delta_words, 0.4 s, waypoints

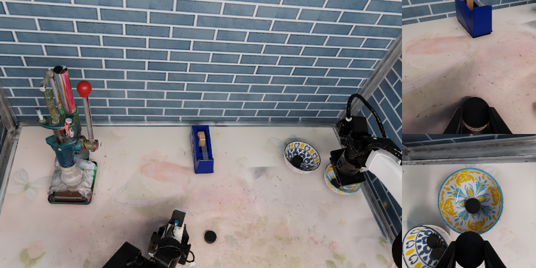R 540 777 536, 32 89 31, 21 25 -95, 33. L 61 869 377, 25 39 89, 96 1 -27, 33. Camera 888, 11 77 63, 99 -14 0

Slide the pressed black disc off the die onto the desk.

R up 1 tipaway 0 close 13 L away 1 tipaway 0 open 19
